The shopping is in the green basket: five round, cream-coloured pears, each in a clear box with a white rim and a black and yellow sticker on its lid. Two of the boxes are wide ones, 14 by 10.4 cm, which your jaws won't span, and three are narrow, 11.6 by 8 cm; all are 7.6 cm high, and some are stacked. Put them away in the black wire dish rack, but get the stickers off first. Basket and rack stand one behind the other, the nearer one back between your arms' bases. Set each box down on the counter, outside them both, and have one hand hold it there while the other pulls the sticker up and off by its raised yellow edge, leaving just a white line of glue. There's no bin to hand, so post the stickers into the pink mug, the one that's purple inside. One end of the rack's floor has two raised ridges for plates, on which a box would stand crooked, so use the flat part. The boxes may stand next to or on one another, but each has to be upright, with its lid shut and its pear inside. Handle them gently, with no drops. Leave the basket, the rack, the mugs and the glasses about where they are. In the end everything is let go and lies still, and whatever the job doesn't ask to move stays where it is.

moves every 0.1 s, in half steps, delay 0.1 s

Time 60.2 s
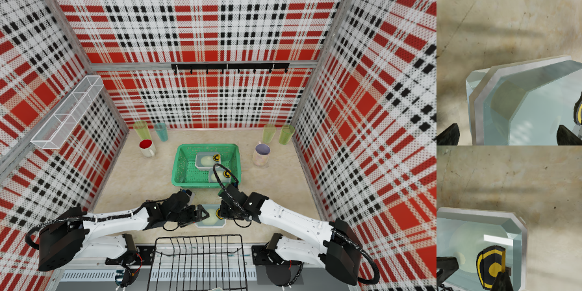C550 R501692316461589523592540500002 L476701313565575510575434500089

R513466490494498491499 L359630447472492574500
R514444489494498491499 L359628447473492573500
R504422496497500497499 L359628450473490573500
R496414501503498503499 L359626450473490573500
R503442497 L359628450473490573500
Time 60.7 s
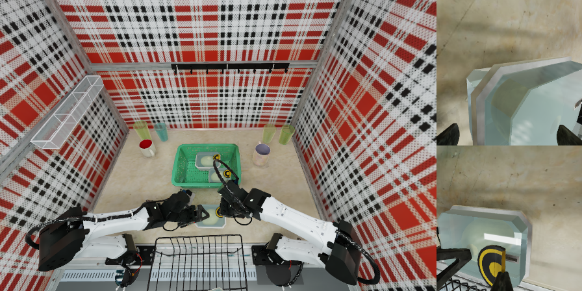C550 R501685316461590522592540500002 L476701312565575509575434500089

R507468493 L359628450473490573500
R511484492 L359628450473490573500
R509486492 L359628450473490573500
R506484494 L359628450473490573500
R504482496 L359628450473490573500
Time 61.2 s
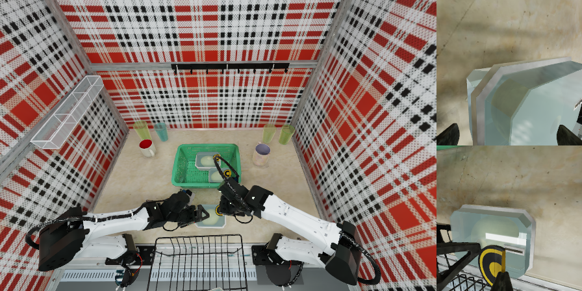C550 R501681316462590522592539500002 L476701312565575509575434500089

R501482499 L359628450473490573500
R500486500 L359628450473490573500
R501494499 L359628450473490573500
L359628450473490573500
L359628450473490573500
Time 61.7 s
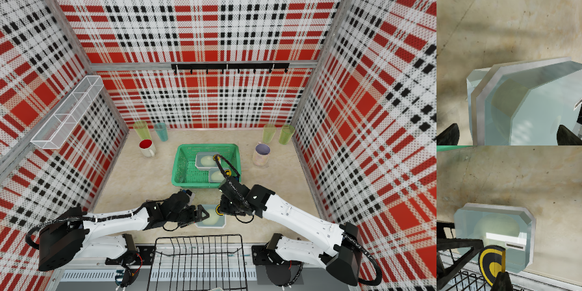C550 R501679315462590522592539500002 L476701312565575509575434500089

L358630448472490574500
L359630450473490573500
L359628450473490573500
R512486516499500499499 L431558486491492537500
R528472529496500496499 L504488521509494497500
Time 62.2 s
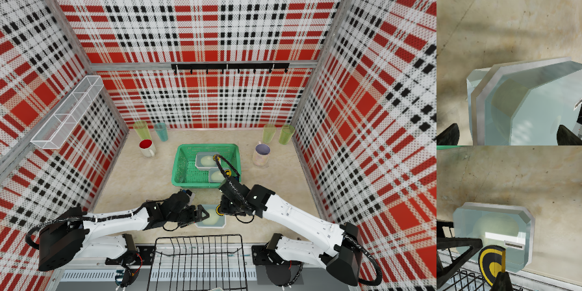C550 R502679315462590522592539501002 L476701312565575509575434500089

R554462573497508494499 L497498517507494502500
R572468603496512493499 L490506513503494506500
R588480623496518490499 L479496507501496510500
R591486626495518489499 L470482504498496513500
R590488627494520491499 L455470502497496514500
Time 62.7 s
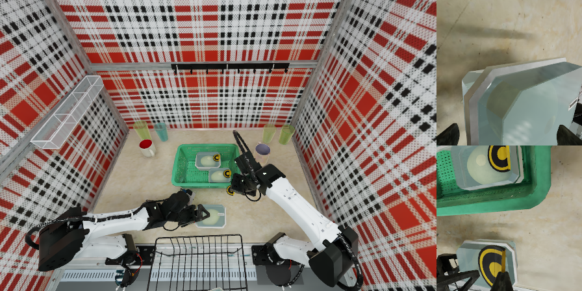C550 R516670336468590529592537486002 L477700313567574510574433499089

R590490630494520491499 L439468503497496514500
R591494629494522491499 L442464503498496518500
R591498629492524491499 L452460499497498523500
R593504627490526493499 L477454502497504523484
R595508625489528491499 L487456507498508521484
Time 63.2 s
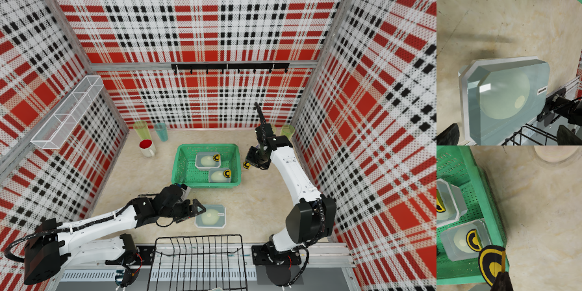C550 R536666366479592534588533467002 L474686314568573512573432498085

R597516623487528493499 L484494507500506520491
R597518623487528493499 L477530505497500520500
R587528616490526493499 L469548502495498521500
R575536603493524493499 L467546501494496520500
R547556557490516496499 L467542501495496518500
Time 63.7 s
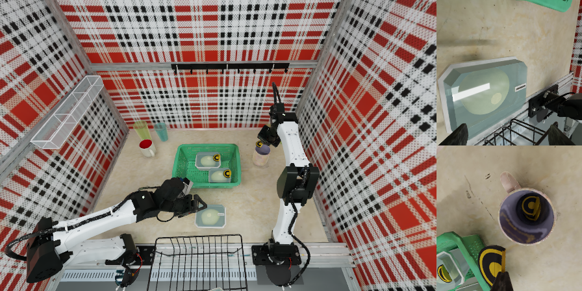C550 R554665395487592537582531451002 L476679315568573511573432494074

R528568526489512497499 L469540499495496518500
R514558500489508500499 L470538501495496518500
R510542502493506498499 L470538501495496518500
R510528504496506499499 L470538501495496518500
R510522504496506499499 L473534501495498515500
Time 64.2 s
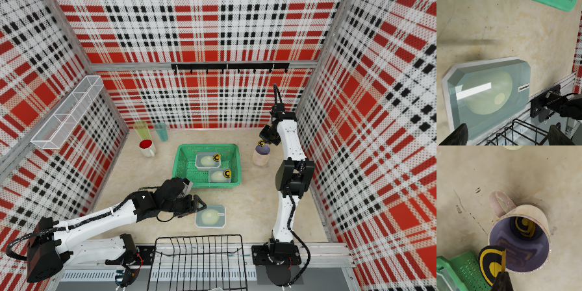C550 R558671400489593534580529448002 L475681315566574510575434495074

R510524504496506499499 L480526500497498511500
R510524504496506499499 L487514501500498508500
R508524503496506499499 L494504500
R507522502494504500499
R503518500
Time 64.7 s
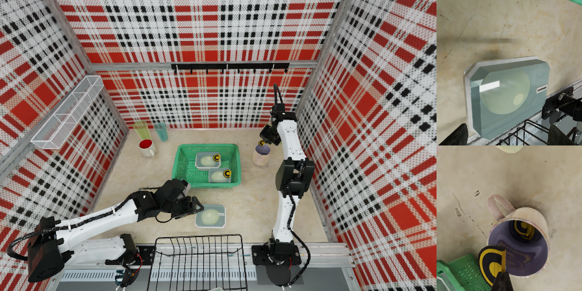C550 R559672400490593535580528446002 L472685315561578509579439497074

R501510499 L504496501
R499500499 L504496501
R499494499 L504496501
R499494499 L504494501
R499494499 L504494501
R499494499 L504494501
R499494499 L504494501
R499496499 L504494501
R499494499 L504494501
R499496499 L504494501
R499496499 L503494503
R499496499 L503496503
R499496499 L501496501
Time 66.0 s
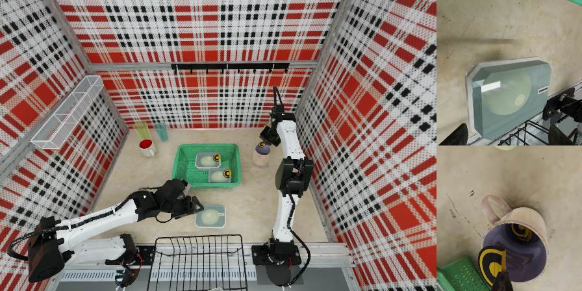C550 R559674400490594533579527445002 L472685315561579510579439497074

R499496499
R499496499
R500496500
R501510504506500500499
R503524509510500499499
R503544509508500500499
R504546510510500499499
R503532511510500499499
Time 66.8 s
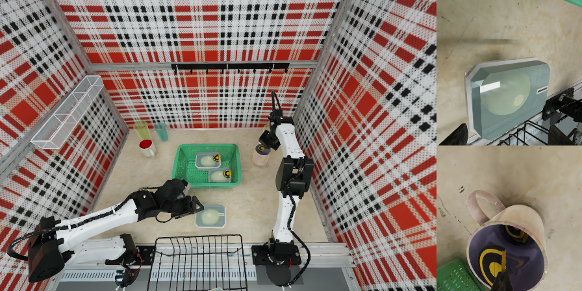C550 R559682399490595530579526444002 L472685315561579510579439497074

R503524509510500499499
R503504509510500499521
R503492506508500500521
R501486501507500499514
R501486496503500500500
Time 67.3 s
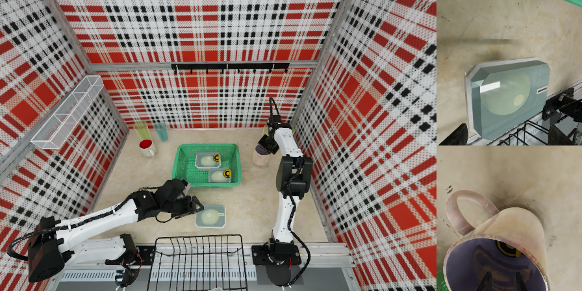C550 R559688399490595530579526444021 L472685315561579510579439497074

R500464492
R499442490
R489418488506496503500
R478404488511492506500
R450418448513484513513
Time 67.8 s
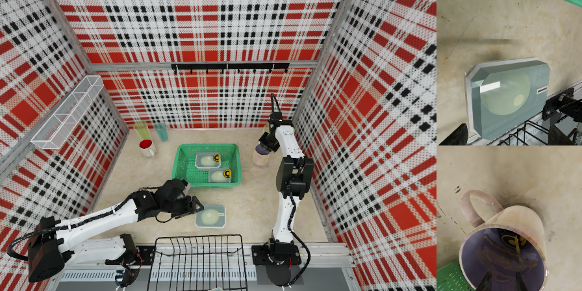C550 R559682399490595531579526445021 L472685315561579510579439497074

R425430414514476517513
R404454378514470520534
R390470375515466521528
R389490376514466523524
R395502379514466523511
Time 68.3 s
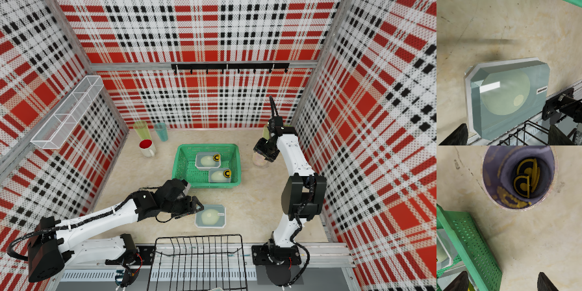C550 R546672377478592533582535456064 L472685315561579510579439497074

R397508379511468523506
R396506378511468523500
R395504382512470524500
R395508382509472527500
R393514384508476528500
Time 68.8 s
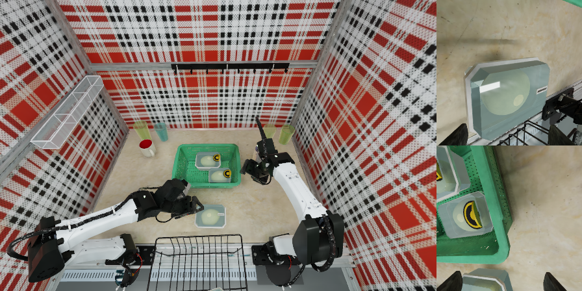C550 R527674349462587531585546476072 L472685315561579510579439497074

R392518388507476530500
R394522394505478528500
R396520401504478530500
R412522424502484526500
R429522444502488520500
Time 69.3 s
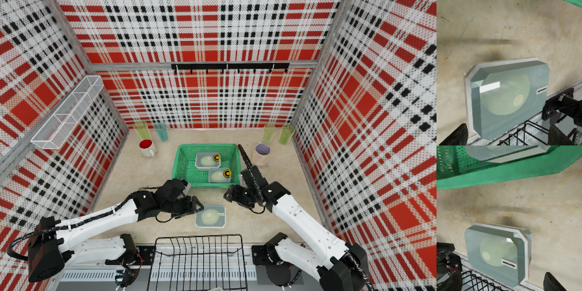C550 R507680323444580522581558495072 L472685315561579510579439497073

R454528470501494513500
R469534482501496510500
R483524497503500506500
R487512504503500506500
R489498508506500506500
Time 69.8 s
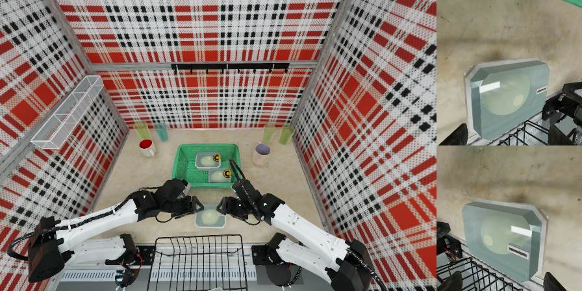C550 R501686315439578516579562498072 L472684315561578510579439497073

R489498508506500506500
R490500507504500504500
R491502506504500504500
R493504504
R496504501
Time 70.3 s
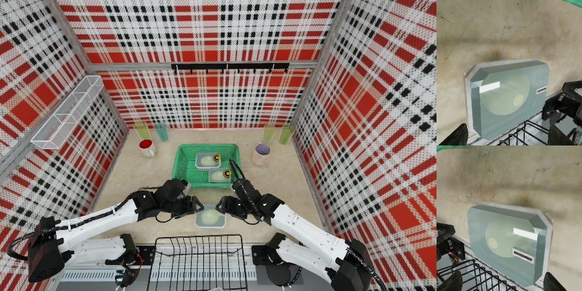C550 R500685316438576518577563499072 L472684315561578510579439497073

hold
hold
hold
hold
hold
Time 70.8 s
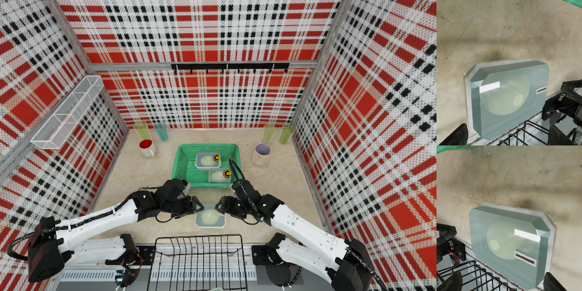C550 R499685316437575519577564500072 L472684315561578510579439497073

hold
R494508500501500501508 L511508500501500496507
R489516500503500503508 L521514502503498494507
R489530503 L520532500503498494500
R489536508504502504500 L513556499
R487544510504502504508 L504578499499498504508
R486548508504502504508 L506582497497498506508
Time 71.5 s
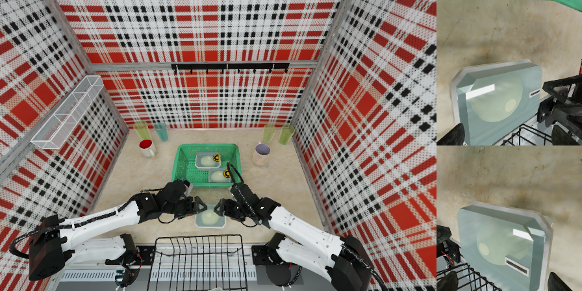C550 R498692315437575518577564500081 L475686316565575512576435495081

R487536507503502503500 L504568496
R489526508 L500556494497498506500
R486508508503502503500 L500540497499498504500
R484502507 L501532496497498506500
R486496503500500500493 L500528494496498507493
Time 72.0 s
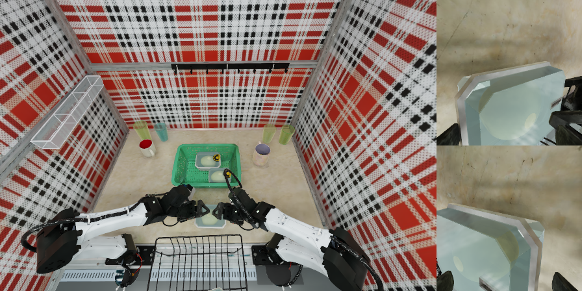C550 R497700315438576518577564500087 L477695315564576511577436496087

R489492503500500500493 L500524492496498507493
R477472508503498509488 L513500493499502499488
R464452512507494519492 L528478495503506489492
R452436513511492526500 L542460498505508479495
R442420515514488531500 L555442500508510470500
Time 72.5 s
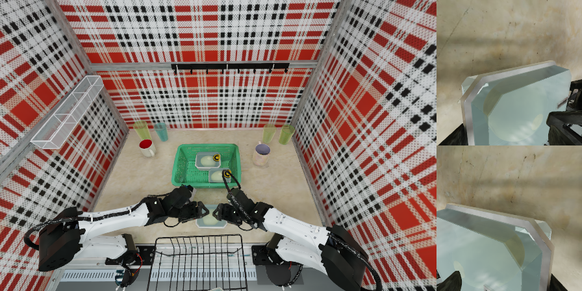C550 R496700314438576518578563499073 L477696315563577511578437496074

R445404512512488530500 L551426498506510475500
R449388510511488528500 L547410497505510476500
R450354506509488527500 L538380494505508479500
R453330503509488527500 L531358489503508480500
R452308499511490528500 L524336485503502480500
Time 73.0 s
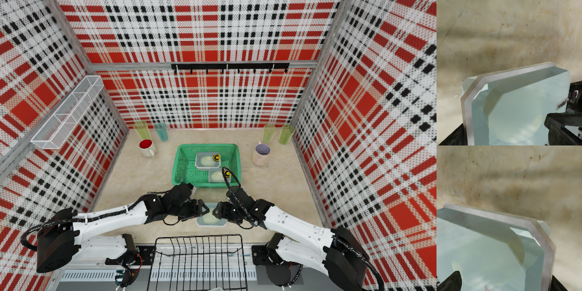C550 R496694314439578516579562499073 L477689315562577511578438497074

R449302493511490528500 L522330479503498480500
R447302485512494527500 L520330469505492479500
R447304479514500529500 L519334462505486479500
R443326455514508531500 L522354437505482473500
R439344437514516537500 L525374417503476469500
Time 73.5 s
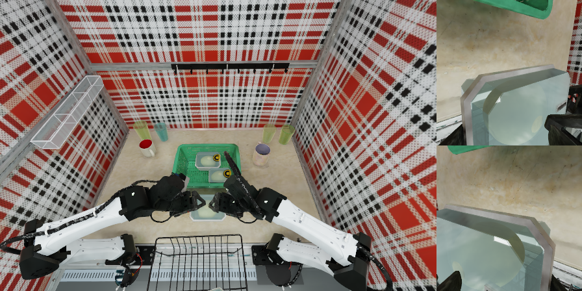C550 R493666311439577519578562502073 L475662311561577519578438499074

R435380407508520543500 L533410390499478465500
R434396397503528550500 L540428380496478459500
R430426390498528552500 L547458376491482456500
R423444386489528555500 L553478374487482455500
R415482404485526556500 L556516393484486454500
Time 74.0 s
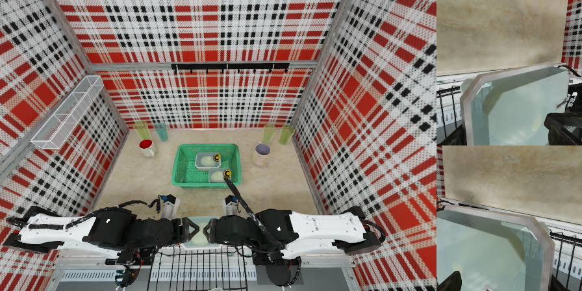C550 R490660285437575521578563507073 L472655284562575521577437497074

R409510418481526555500 L558548410482488459500
R408530447481526555500 L559568443484490460500
R409532463484524555500 L562564460485492456500
R415518482485520553500 L564544474487492455500
R417502489489518552500 L563528481489492455500
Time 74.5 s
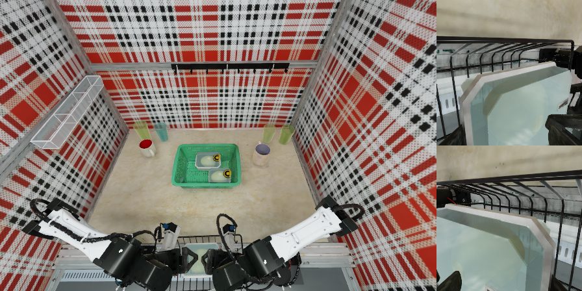C550 R488682269439577520579562504073 L470678270561577516579438497074

R422478494491516551500 L561504485491492459500
R426466499494516548500 L561492488492490460500
R442468500497512537500 L547496491495492472500
R456478503497510525500 L533506493496494482500
R456466503498512527500 L533494493496494482500
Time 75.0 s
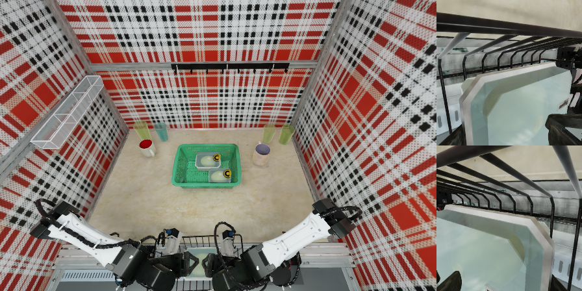C550 R488694269439577520579562502073 L469690269561578516579439498074

R456460503497510528500 L533486493496494479500
R455456502497510528500 L533482493496496479500
R456454503498510527500 L531480495496496479500
R455452502498510527500 L531478495498496480500
R455452502498510527500 L531478495498496480500
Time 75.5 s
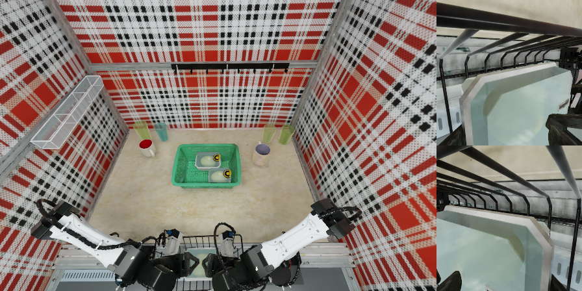C550 R488696269440577520579561502073 L469691269561578516579439498074

R455452502498510527500 L531478495498496480500
R455452502498510527500 L531478495498496480500
R489468508504510516509 L508494500503496492511
R524484513511508503509 L486510505508496503511
R531484515511506500511 L474512508510496507517
R536490518511504495506 L462516515510498513511
R535478522512504489500 L456496515511504520506
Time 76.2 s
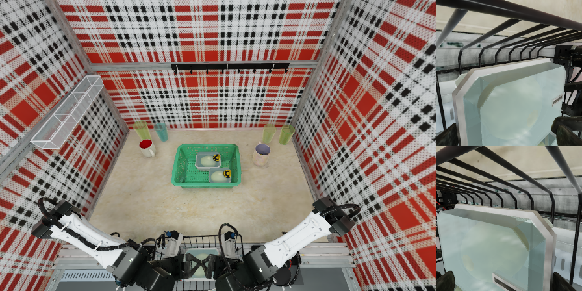C550 R489693268436574522576565501086 L470690267564576516577436498091

R532462519512502486500 L453476512512510524500
R541446528509498480500 L467436512511532534500
R553442538509498478500 L477410514506552541500
R587444564508496468466 L494414548511570543500
R613448580505494456466 L497436566515584544500
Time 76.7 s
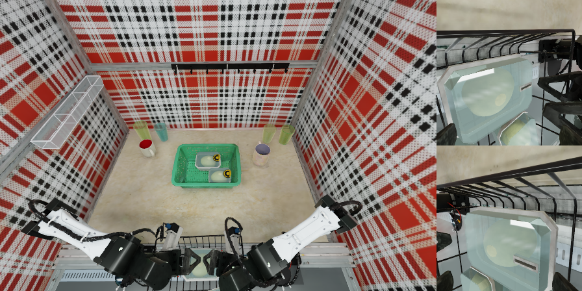C550 R492682271437574523576565500079 L471672270563577509578438491094

R624454591501492455460 L499482588523590547500
R629460590498488458474 L503504595523596544500
R617482584496484462485 L504522608523598541495
R602494571496478467500 L506526619525598537495
R587504558496476470500 L509534627525600534500
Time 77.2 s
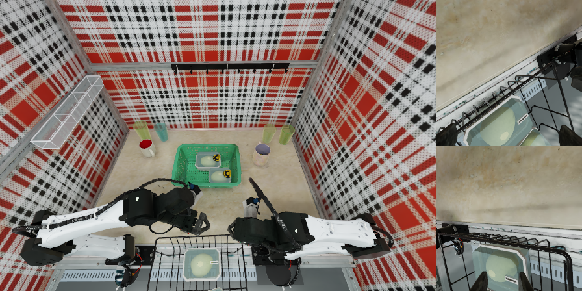C550 R509668294447580530581558489028 L479663298549587501578457454091

R573504549495472477500 L510542632525600532500
R568502551495476480500 L509548633522598529500
R564504555495480483500 L508550632521594524500
R553508549493482484500 L509552630519592520500
R546510545493484487500 L509552630520592517500
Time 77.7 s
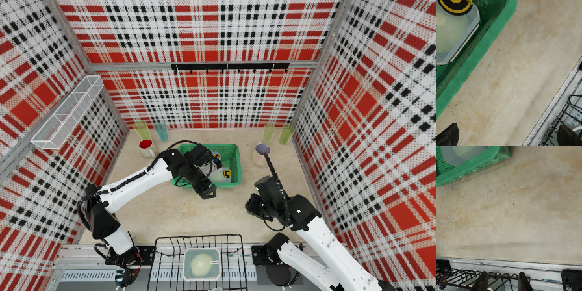C550 R527669314463586535587546480028 L486668333536593500551481416090

R527516522493484493500 L515560625520588514500
R514522506494486497500 L518568619520586512500
R502516490494488500500 L513578585514570509500
R497514483491490503500 L509582555510556507500
R495510480490492504500 L496578510497536508500
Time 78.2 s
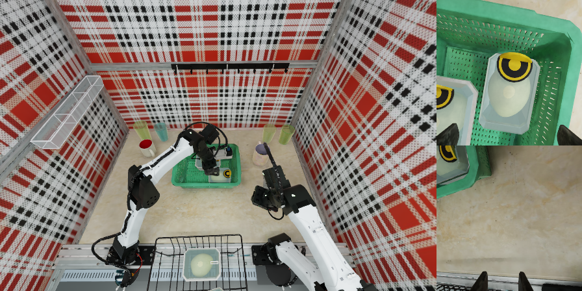C550 R534672321469589534590539480028 L493679364533594505509502400090

R495508480490494504500 L496564493493524504500
R495508480490494504500 L493546487490514504500
R495508480490494504500 L490540481487508504500
R495508480490494504500 L490530481487504504500
R496508482491494503500 L489530480484504504500
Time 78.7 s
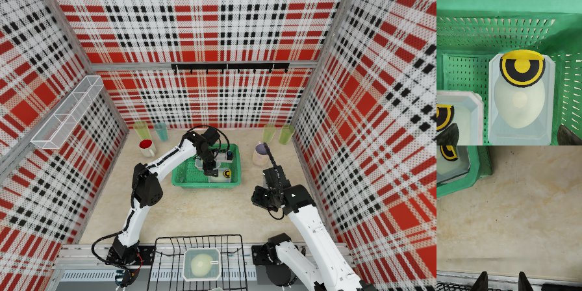C550 R533672321468589533590539482028 L493685366532595505498506400090

R497508483492496500500 L488528479484502504500
R500508486494498500500 L486528477483502505500
R500504492 L486528480486502505500
R501502496 L488522484489502505500
L490518487491500506500
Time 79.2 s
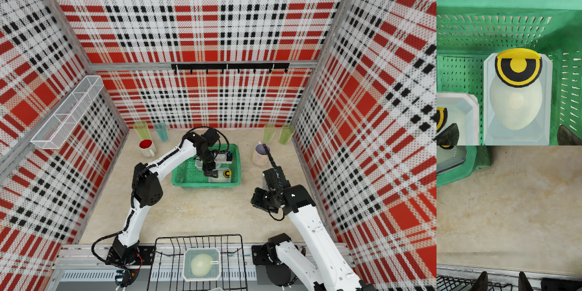C550 R533673319467590529590539482028 L493686365532595502496503400090

L494512491493500504500
L496506496
hold
L501496501
L503492503
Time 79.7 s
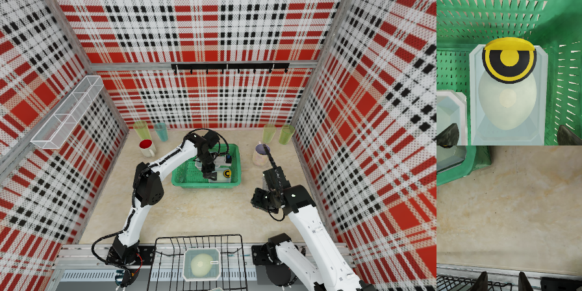C550 R533673318467590529590539482028 L491689363529596497496498400090

L503492503
L503492503
L503492503
L503492503
L503492503
L503492503
L503494503
L501494501
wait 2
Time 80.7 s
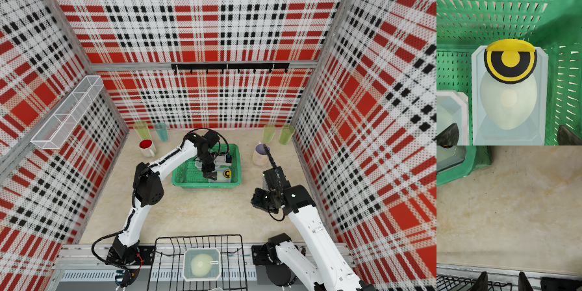C550 R533673318467590529590539482028 L492689364530595498496499400090

hold
L503514506503500497500
L507532510
L504556507
L501566504501500501500
L494574497497498506500
L490570496496498507500
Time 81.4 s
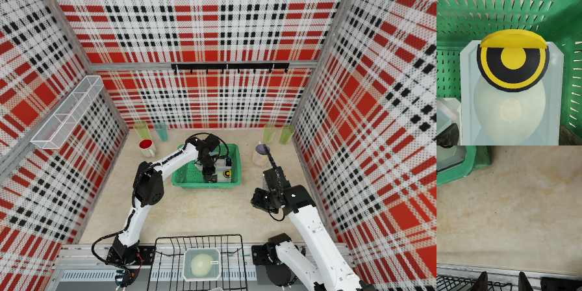C550 R533673318467590529590539482028 L492697363529596497496498400090

L492554497498500507500
L492540497498500507500
L493530496497500506481
L494524497499500504481
L497520500500500503490
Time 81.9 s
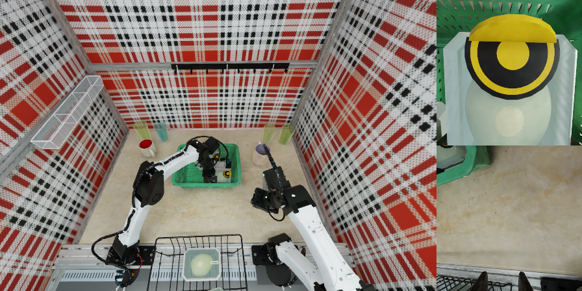C550 R533673318467590529590539482028 L491700363529596496496497400080

L499514501501500501491
L499516501501500501491
L499516501501500501491
L499516501
L499516501
L499516501
L499516501
L499514501
L499516501
L496508496499500504490
L492502491496500507490
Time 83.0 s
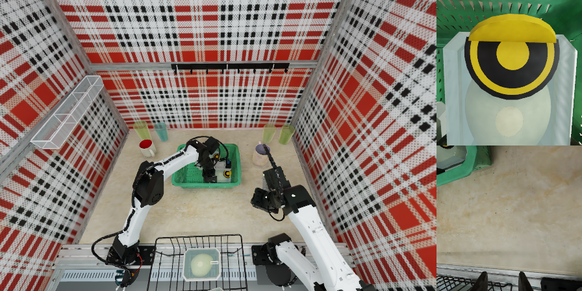C550 R533673319467590529590540482028 L491700363529596497496498400080

L492466489496500504490
L493430487496500501490
L482386484496500501490
L472352485494502500490
L461338491500500497490
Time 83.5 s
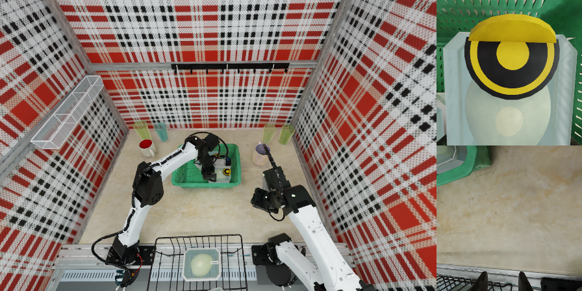C550 R533673319467590529590540482028 L491691363528596497496497400080

L452338494504500493490
L453376462501502496490
L464406431499506499490
L485446384496512499490
L504444352504516493490
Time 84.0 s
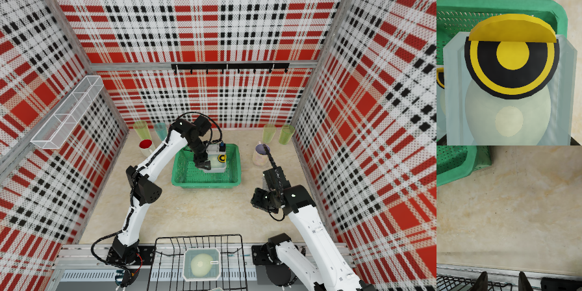C550 R533673319467590529590540482028 L484668362531595501498501400080

L520462339513520485490
L536478354520520475490
L540528392520518475490
L541570421517516478490
L539598451513512482490
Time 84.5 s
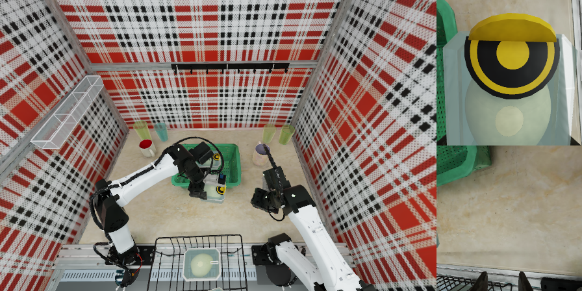C550 R533673319467590529590540482028 L483674327529596494482499402080

L536602468512510483490
L534574484513506482490
L534550495512504480490
L531524503510502482490
L527514508509500483490
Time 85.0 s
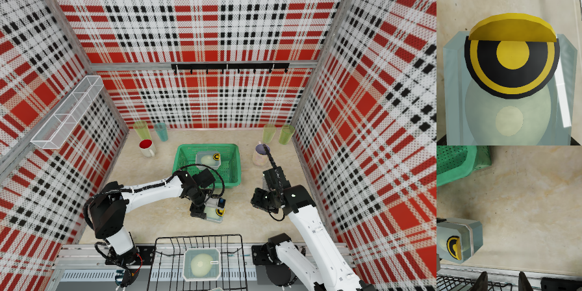C550 R533673319467590529590540482028 L482699318526596491476498403080

L513514502504500493490
L497518494500500503490
R501500504500504500500 L501506496500500503515
R506500509501508499500 L506498497500500500515
R483504511504516499500 L514496497500502494512
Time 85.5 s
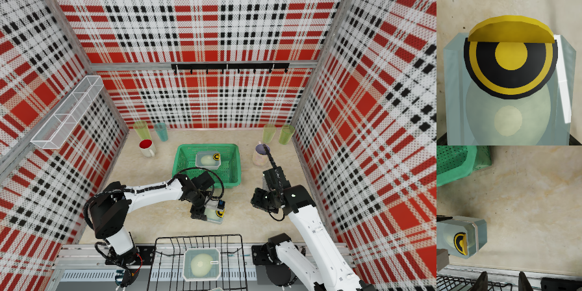C550 R533673319467589530590540482028 L482702318528596493476500403088

R460510513506522500500 L521494496500502492500
R408526500506518503500 L528490495495504472500
R379542489504518507500 L534486492490506452500
R379552481500514506500 L526486489485508439500
R397554488497514503500 L523474498487506429500
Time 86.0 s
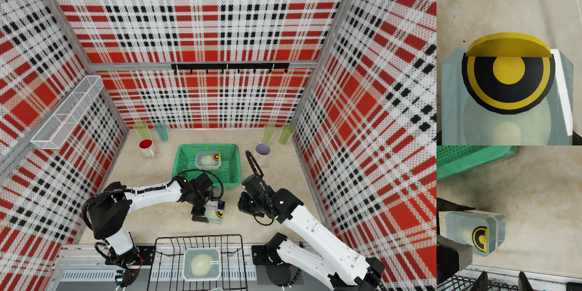C550 R516675315464588531590542487028 L484704317539592490475499403094

R438552502497514500500 L514480503491504439500
R467554504497510497500 L504490501494502453500
R490538504500508497500 L508488500498502469500
R499526501501506496500 L514480500500504477500
R501518501501504496500 L518472502503504483500
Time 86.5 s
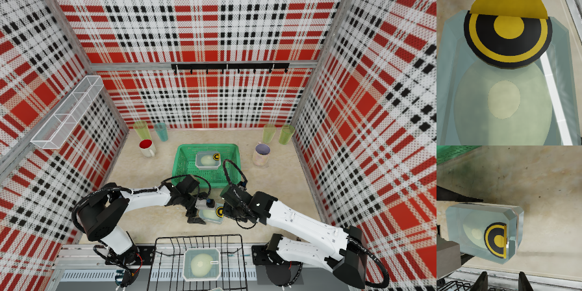C550 R505683314465589528590541483028 L482707317560579485478498402094

R507518502501504496500 L516474502503504486500
R508520500500504494500 L508480500502504490500
R510520499500502494500 L507482499500502492500
R510516499500502494500 L504486499500502494500
R506510500 L501492499
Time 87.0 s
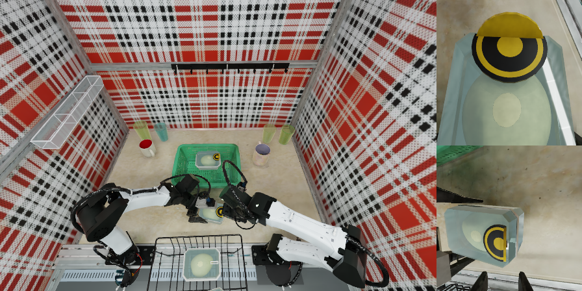C550 R505684314465589529590541482028 L484704317564575485477500403094

R503504500
hold
hold
hold
R480516511501502501500 L494504500500500500476
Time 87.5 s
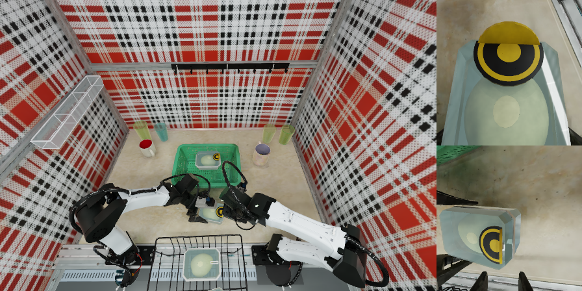C550 R505685314467589530590540481028 L484703317565575485477500403094

R461530523503502506500 L490506501500500500476
R461542523501502504500 L490504501500500500487
R470542521501502504500 L492504500500500503491
R483522514 L494506500500500503491
R491508508503502503500 L494506500500500503491
